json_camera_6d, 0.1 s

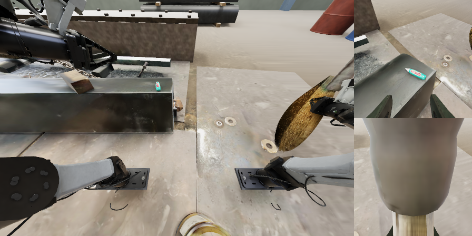R 636 -75 450, 35 -48 81, 93 29 -23, 26. L -202 -187 293, 65 -26 71, 71 55 -44, 49. Camera 602, 0 -60 -80
{"right": {"position": [0.636, -0.075, 0.450], "rotation": [0.126, -0.830, -0.543, 0.930, 0.290, -0.226], "gripper": 0.026}, "left": {"position": [-0.202, -0.187, 0.293], "rotation": [0.281, -0.791, -0.544, 0.707, 0.554, -0.439], "gripper": 0.049}}

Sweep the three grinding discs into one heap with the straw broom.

{"right": {"position": [0.655, -0.047, 0.445], "rotation": [0.112, -0.840, -0.531, 0.927, 0.280, -0.248], "gripper": 0.000}, "left": {"position": [-0.202, -0.187, 0.293], "rotation": [0.281, -0.791, -0.544, 0.707, 0.554, -0.439], "gripper": 0.048}}
